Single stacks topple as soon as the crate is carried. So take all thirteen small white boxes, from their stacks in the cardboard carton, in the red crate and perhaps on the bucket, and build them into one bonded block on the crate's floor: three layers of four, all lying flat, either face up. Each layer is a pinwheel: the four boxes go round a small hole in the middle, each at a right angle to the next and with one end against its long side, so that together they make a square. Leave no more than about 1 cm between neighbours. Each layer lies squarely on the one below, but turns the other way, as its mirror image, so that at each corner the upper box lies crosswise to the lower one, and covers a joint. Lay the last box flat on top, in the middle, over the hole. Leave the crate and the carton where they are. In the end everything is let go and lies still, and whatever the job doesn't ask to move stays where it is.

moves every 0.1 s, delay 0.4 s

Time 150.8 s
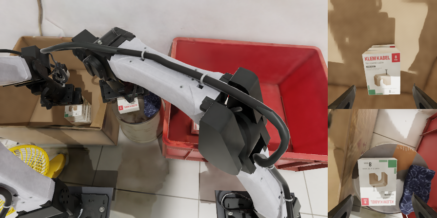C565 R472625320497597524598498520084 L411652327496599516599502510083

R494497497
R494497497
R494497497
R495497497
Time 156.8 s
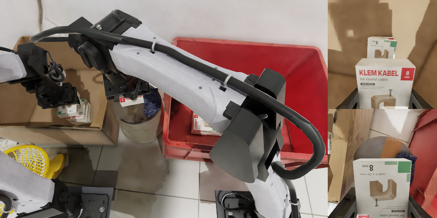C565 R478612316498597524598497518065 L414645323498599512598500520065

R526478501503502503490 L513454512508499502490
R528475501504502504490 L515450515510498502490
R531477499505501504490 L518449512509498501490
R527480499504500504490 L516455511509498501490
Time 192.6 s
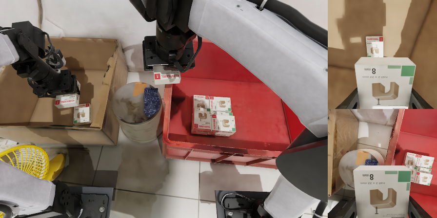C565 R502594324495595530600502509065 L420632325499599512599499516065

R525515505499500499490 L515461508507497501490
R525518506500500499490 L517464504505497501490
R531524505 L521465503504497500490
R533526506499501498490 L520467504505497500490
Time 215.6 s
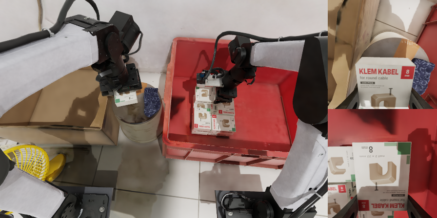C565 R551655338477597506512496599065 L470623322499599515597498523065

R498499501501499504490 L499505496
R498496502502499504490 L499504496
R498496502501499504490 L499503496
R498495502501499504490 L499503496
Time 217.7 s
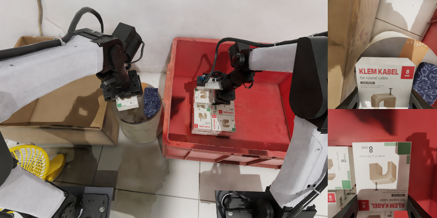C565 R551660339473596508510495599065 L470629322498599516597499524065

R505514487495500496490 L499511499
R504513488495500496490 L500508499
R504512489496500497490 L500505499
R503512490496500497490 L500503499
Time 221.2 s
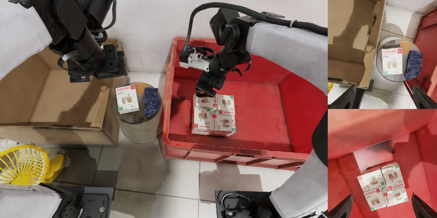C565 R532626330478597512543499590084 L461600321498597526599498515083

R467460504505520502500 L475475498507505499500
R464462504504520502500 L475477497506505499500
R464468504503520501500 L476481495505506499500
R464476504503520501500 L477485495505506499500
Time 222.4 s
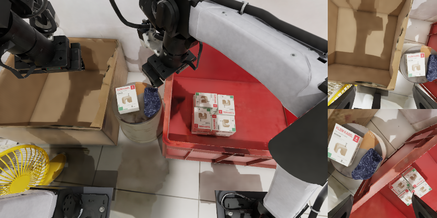C565 R500607325487598516577500564084 L437592321495594533599501510083

R466507502504519502500 L480503495503507499500
R468509502504519502500 L481502496503507499500
R470513502504519502500 L481502496503507499500
R473515502504519502500 L482502497503507498500
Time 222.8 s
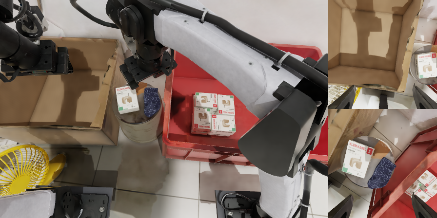C565 R488608323490598518586499552084 L429595321496594533600502508083

R480507504505515502500 L489501497503506498500
R482505506506513503500 L492502497503506498500
R483502507506512503500 L493503498502505498500
R483503507506511503500 L492502497502504498500
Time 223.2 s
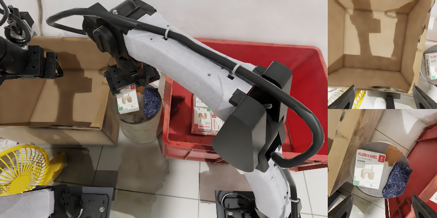C565 R478615321494598519592498539084 L421598320496594533600502505083

R484505506505510502500 L493501498502504498500
R488504506505507502500 L494503498502504498500
R491501507505505503500 L494503499502504498500
R493500507505503503500 L495504499501503497500
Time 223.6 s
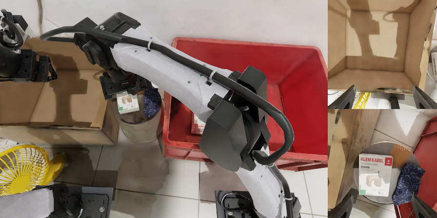C565 R474620320496598520596498528084 L417599320497594534600502502083

R497503504504503501500 L495504499501503497500
R499503503503502501500 L495505499501503497500
R498501504504502501500 L496504499501503497500
R498497504504502501500 L498503499501503497500
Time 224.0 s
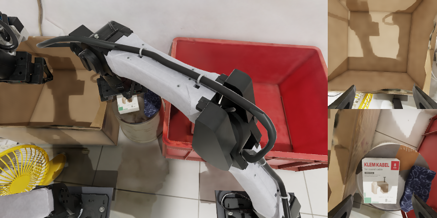C565 R471624320496598521597499523084 L414600319497594535600503501083

R498492504504502501500 L500502499501503498500
R497491504504502502500 L502501499501502498500
R497491504504502502500 L502501499501502498500
R497491504504502502500 L502501499501502498500
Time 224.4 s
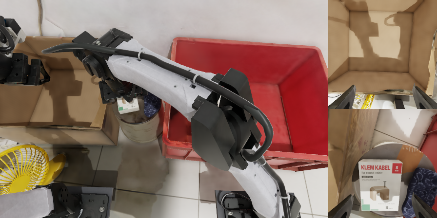C565 R471627320497598521597498523084 L412601319498594535600502500083

R497491504504502502500 L502501499501502498500
R498492503503501501500
R499492502
R498492501
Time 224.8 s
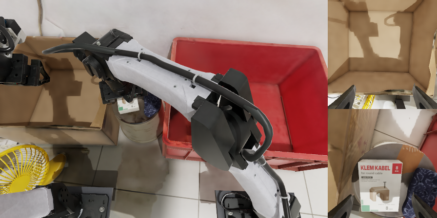C565 R471628320497598521597498522084 L411601319498594535600502499083

R498492501 L500498500
R498493501
R498493501 L499498500
R499493501
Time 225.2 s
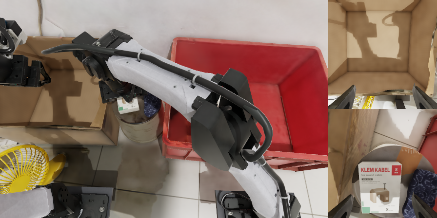C565 R471627321497597523598498521084 L412602319500593536600501497083

R499493501
R499493501
R499494501
R499495501
R499497501
hold
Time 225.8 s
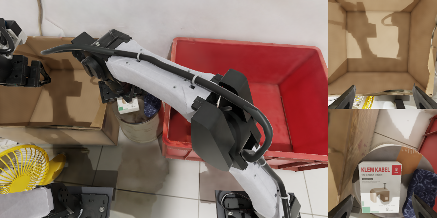C565 R471627321497597523598497521084 L412602319501593536600500497083

hold
hold
R500507500
R500512500
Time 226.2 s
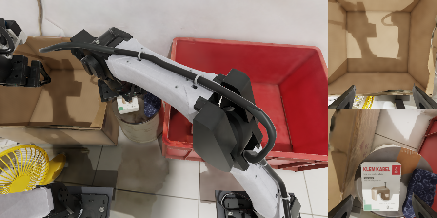C565 R470626321496597524598498521084 L412602319501593536600500497083

R501517499
R504521496
R505522496498500497500
R505520496498500498500
R506520496498500497500
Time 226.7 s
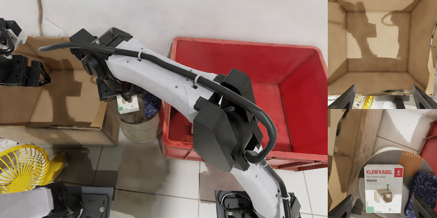C565 R469626322494596526598500521084 L412602319501593536600500497083

R506519495498500497500
R505518496
R505516496498500497500
R505512496498500497500
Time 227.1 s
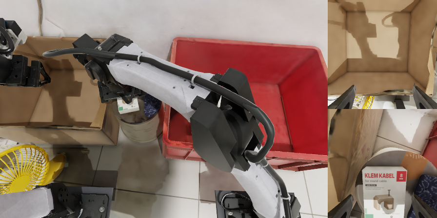C565 R469629322494596526598500521084 L412602319501593536600500497083

R505511496498500498500
R505511496
R505511496498500498500
R505510496498500498500
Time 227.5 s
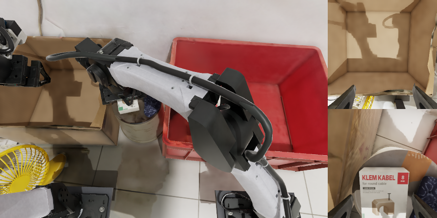C565 R469631322494596526598500521084 L412602319501593536600500497083

R504508497
R502506498
R501504499
R500502500
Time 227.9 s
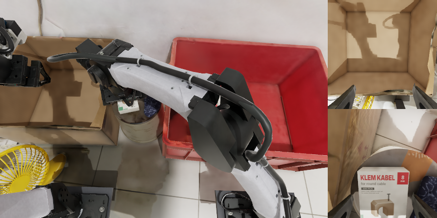C565 R469632322495597526598500521084 L412602319501593536600500497083

hold
hold
R500501500500500500470
R500501500500500500470
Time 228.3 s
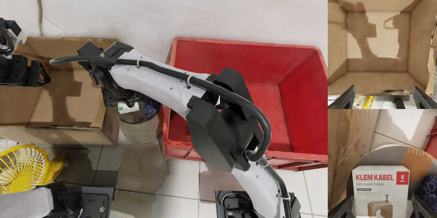C565 R470634321496597525598499521084 L412602319501593536600500497083

R500501500500500500486
R500501500500500499490
R500501500500500499490
R500501500500500500490
R499491501501500501490
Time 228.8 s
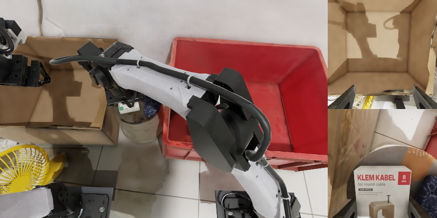C565 R470634321496597525598499521065 L412602319501593536600500497083

R498482501503500503490
R498469501503500503490
R499458501503500504490
R503440502504502504490
R507427504505504505490
R523426506505506506490
R536433508506507506490
R546452508505507504490
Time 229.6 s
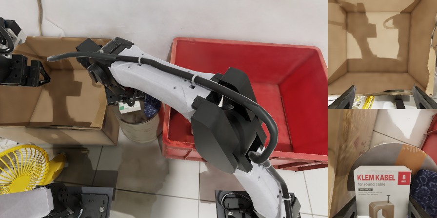C565 R472629320497597523598498521065 L412602319501593536600500497083

R551473506502507501490
R548488504500505499490
R531496503
R531498503501501499490
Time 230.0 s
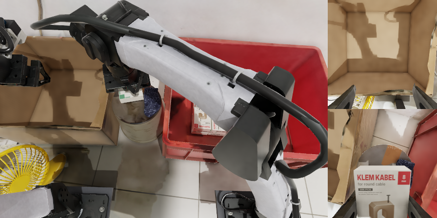C565 R476611319494596526598501519065 L412602319501593536600500497083

R535498502501501500490
R544498502501502500490
R532495503
R531499502501500500490
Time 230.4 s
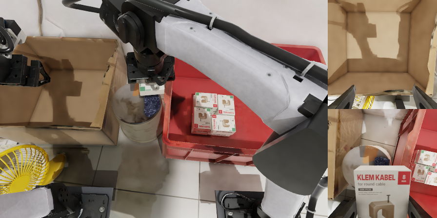C565 R492604321496596528599501510065 L412602319501593536600500497083

R533505501500500500490
R542509501499501499490
R532505502
R530506501500500500490
